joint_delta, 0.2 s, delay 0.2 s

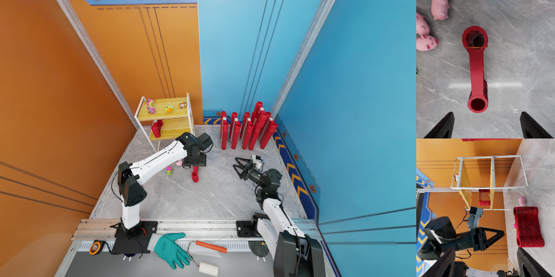R joints -11 57 11 44 -59 90, 271 -209 199, 66 75 -1, -2 0 -100, 70. L joints -48 117 112 -78 -7 -47, 291 5 154, 17 -2 -98, -1 -100 1, 70. Camera -54 -62 794, 64 0 -77, 0 -100 0

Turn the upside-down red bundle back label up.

R499497499500499500501 L524515452551500523501
